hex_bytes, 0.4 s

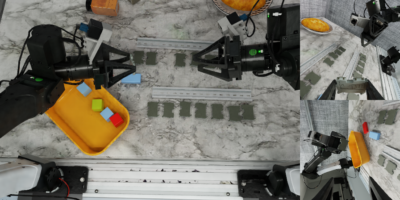R 91 527 259, -95 31 8, 31 95 1, 53. L -80 542 270, 95 23 20, 28 -40 -87, 46. Camera 712, -5 95 30, 100 5 0

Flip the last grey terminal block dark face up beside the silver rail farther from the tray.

81F71C93C90E83EA296AA93881193467694B8DC9C6
